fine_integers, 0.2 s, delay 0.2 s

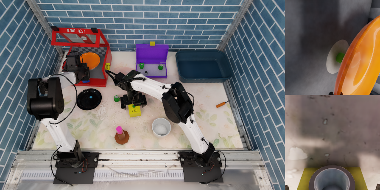R 280 30 32, -9 -2 -100, 16 -99 0, 90. L 522 332 73, 74 1 -67, 67 2 74, 4. Camera -118 -8 833, 51 -1 -86, -1 -100 1
27960,3038,3162,31186,2491,-1456,9032,52181,33238,7317,17004,17515,7728,389

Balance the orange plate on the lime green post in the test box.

27960,3038,3162,31186,2491,-1456,9063,51807,33229,6905,17121,17641,7610,0
